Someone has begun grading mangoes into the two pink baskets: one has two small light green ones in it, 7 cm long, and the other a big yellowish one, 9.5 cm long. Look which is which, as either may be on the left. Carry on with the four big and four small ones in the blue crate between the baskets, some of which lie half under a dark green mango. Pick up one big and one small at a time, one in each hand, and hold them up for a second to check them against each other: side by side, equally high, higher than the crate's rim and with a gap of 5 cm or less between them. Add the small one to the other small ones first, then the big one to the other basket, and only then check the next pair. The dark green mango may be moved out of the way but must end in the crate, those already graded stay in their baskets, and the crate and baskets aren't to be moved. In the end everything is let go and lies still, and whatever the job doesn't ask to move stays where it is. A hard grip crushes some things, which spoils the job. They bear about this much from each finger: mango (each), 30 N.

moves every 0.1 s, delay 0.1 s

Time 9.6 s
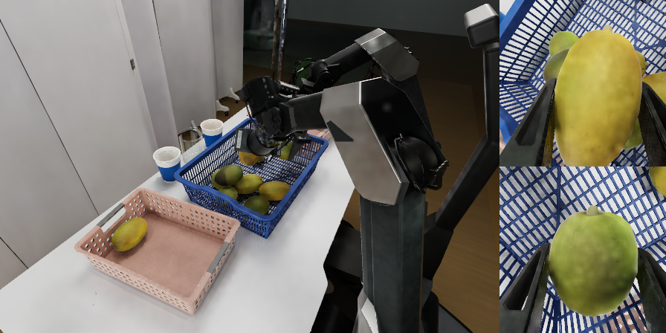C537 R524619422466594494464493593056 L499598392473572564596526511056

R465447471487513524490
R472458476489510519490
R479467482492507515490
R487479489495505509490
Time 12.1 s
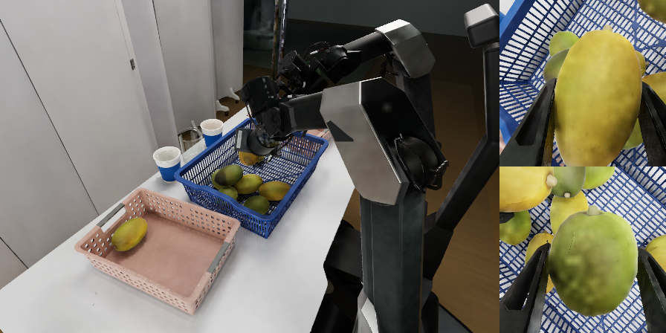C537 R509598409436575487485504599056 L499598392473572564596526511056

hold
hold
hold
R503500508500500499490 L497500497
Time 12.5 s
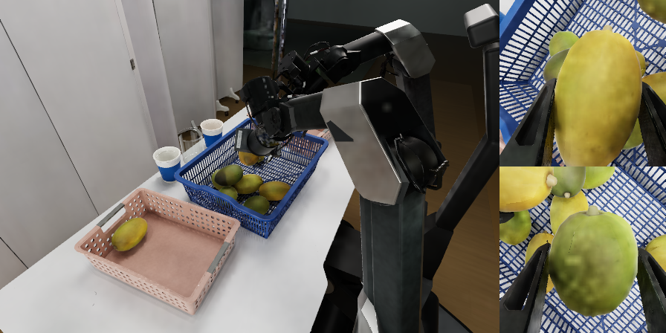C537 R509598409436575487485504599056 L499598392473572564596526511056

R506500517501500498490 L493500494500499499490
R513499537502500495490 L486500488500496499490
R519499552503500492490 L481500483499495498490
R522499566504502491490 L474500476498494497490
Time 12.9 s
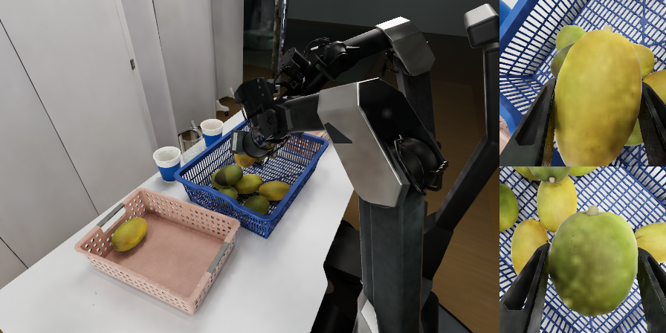C537 R513599417440579487482502598056 L495598389471572563596525514056

R523499570505502491490 L469500472498492497490
R524503571505501490490 L464500469498491497490
R523508571504501490490 L464501468498491496490
R521519570504502489490 L462503468497490496490
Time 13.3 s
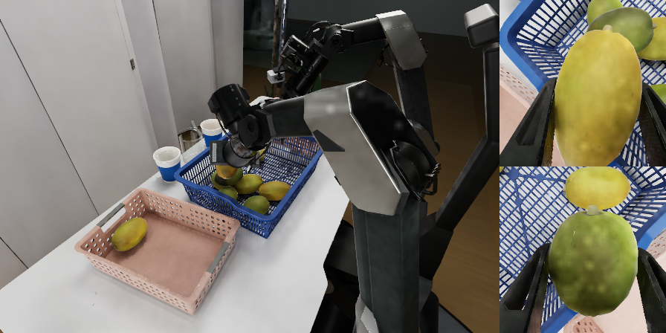C537 R522599443450586493481497598056 L483598379468575558595522524056

R520530568504502488490 L462507468497490496490
R515544559505502488490 L463512469497491496490
R511554552505502489490 L464516469497490496490
R505559534503502491490 L466520472497491496490
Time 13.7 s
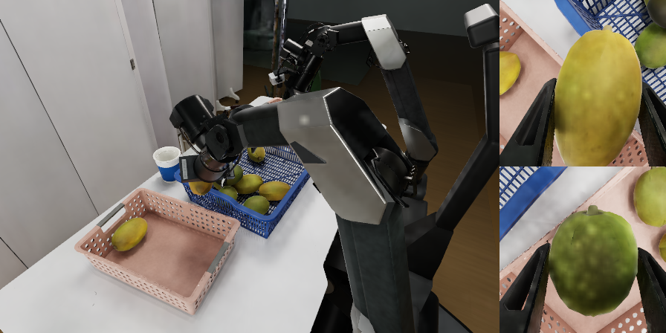C537 R528612470463593502481491598056 L467601365464579550591518537056

R502560520501502492490 L469522475497491496490
R500549508500501495490 L475520480497493496490
R500537502500500497490 L480518484497494497490
R501524500 L486513488498496498490
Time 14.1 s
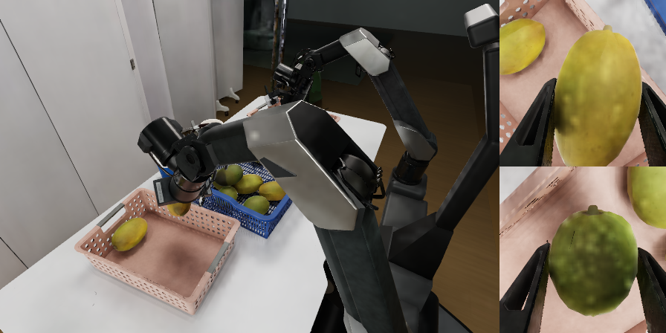C537 R528631475469595504482490598056 L457608357463582544588516545056

R501517500 L490510491499497499490
R501511500500500498514 L492506495
R501508499500500499513 L495505497499499499490
R501505499500500499509 L498505498
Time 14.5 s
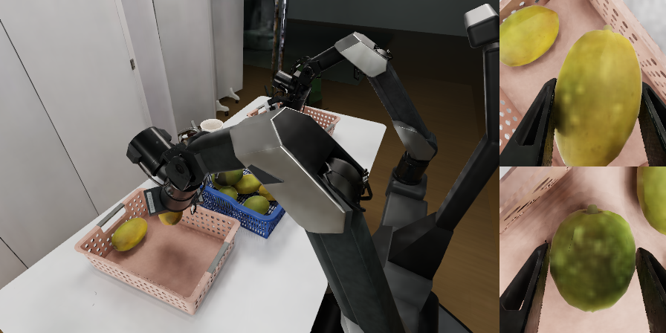C537 R528634475469595504483490598063 L454611355462582542586515548056

R502505498 L499503499
R502504498
R502504499
R502504499
R502504499
R502503499
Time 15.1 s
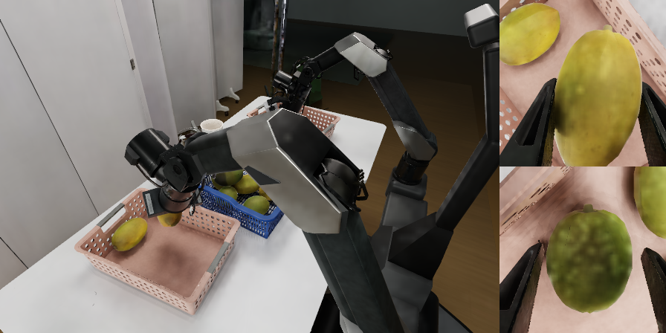C537 R528634476469595505483489598068 L454611354462583542586515548056

R501502499
hold
hold
hold
hold
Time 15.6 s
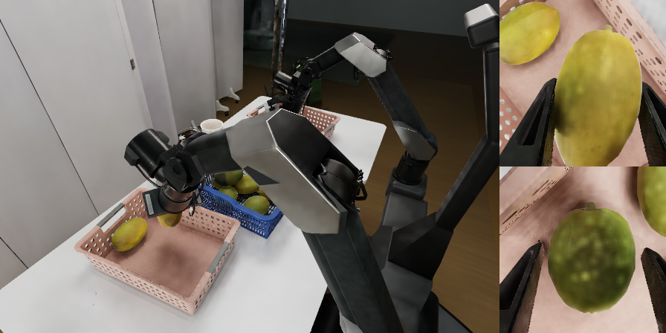C537 R528635475470595505482490598068 L454612354463583541587515548056

hold
R501490499 L498510500
R501481498499500500500 L496519499501499501490
R500460491497498501500 L495536501
R499442485496497503500 L496550503
R495434469494495505505 L497548504
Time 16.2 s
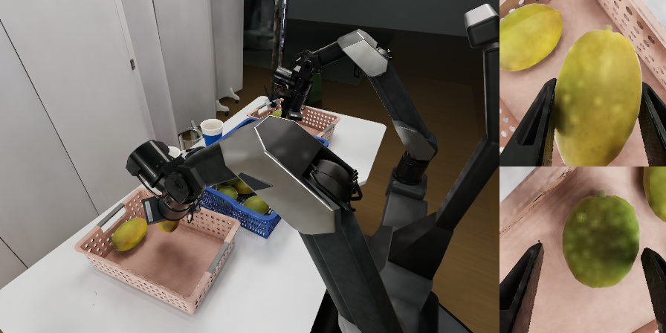C537 R530627473473596500481494598068 L452619355460581543586517549056

R492435456491494506505 L499539504500499499490
R487452442491494505500 L499523503
R483465435492494505500 L499513503
R481482427493493505500 L500508503500500500514
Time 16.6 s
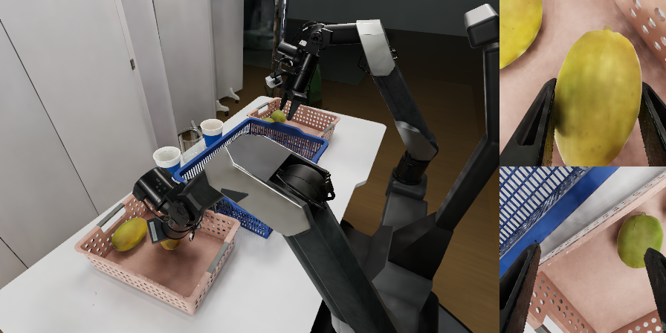C537 R527606455467594487475505597072 L450633355461582542586516549056

R480493425494493506500 L501505502500500500513
R480502424495494505500 L502503502500500500509
R481506424495494505500 L503503502
R480509425496494505500 L503503502
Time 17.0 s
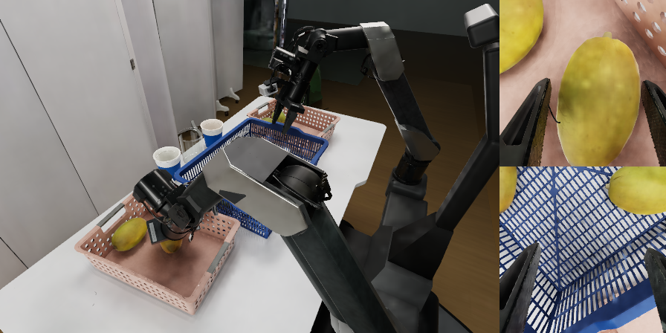C537 R519604427463590477469511594072 L450633356460581542585516550067

R480512426496495505500 L503503501
R480514427497495505500 L503503501
R481517429497495503500 L502502501
R484515441497496503500 L501502500
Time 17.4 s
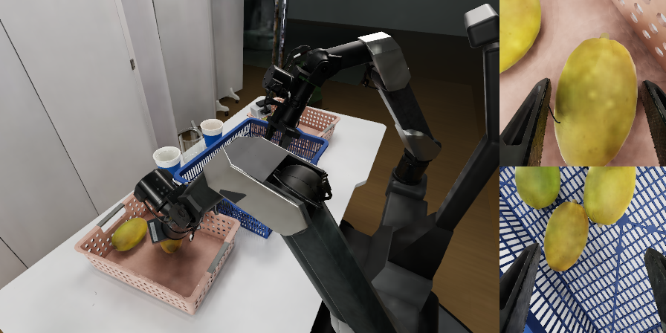C537 R511609396458586470463514592072 L450633356460581542585516549067

R485510454498497504500
R491505472499498502500
R493501482
R497500492
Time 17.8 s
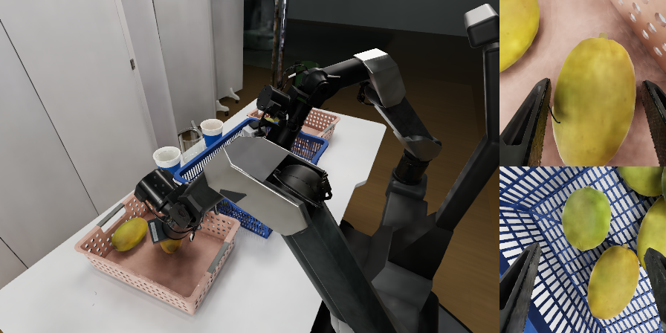C537 R507612383457584467459515590072 L450633356460581542585516549067

R498500498
hold
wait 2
R498505499
R496512497
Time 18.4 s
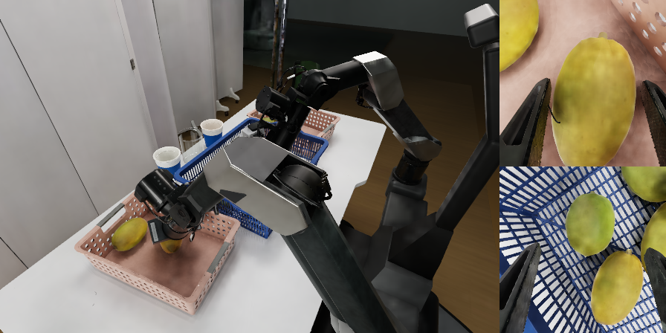C537 R506612382456584467459515590072 L450634356460581542585516549067

R493527494
R492539491500501498500
R494543491501501497500
R496540491
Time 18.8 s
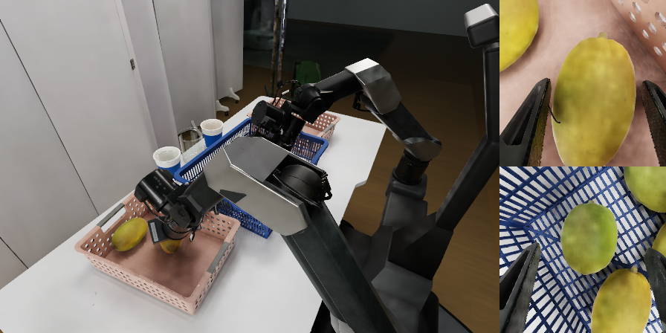C537 R503624379456584467460515591072 L450634356460581542585516549067

R498530492
R499523494
R499515497
R499511498
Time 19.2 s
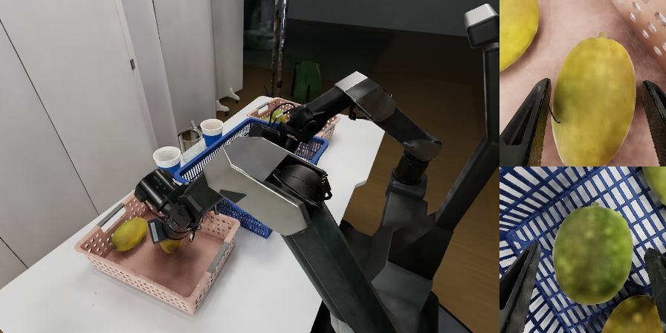C537 R502633377457584467460515591072 L450634356460581542585516549067

R499507499500501500493 L502493499
R500505499500501500493 L504486497
R500503499500500500486 L508470496502502499500
R501501499500500500486 L510457497503502499500
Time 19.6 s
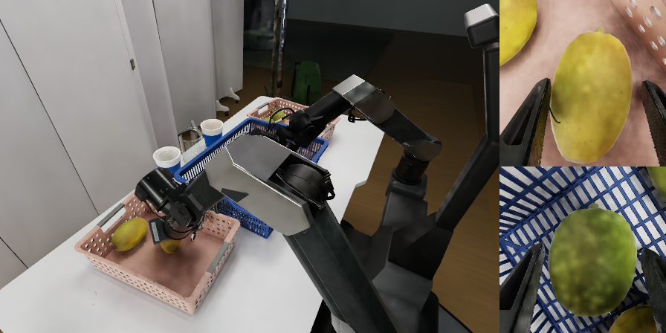C537 R501635376457584468461515591064 L452632356462582542586515549067

R500500499500500500486 L514444504505504499513
R500500500500500500486 L518439511507505499513
R501492501500500500493 L524444524509506499508
R502484502500500500493 L530452536509507498500
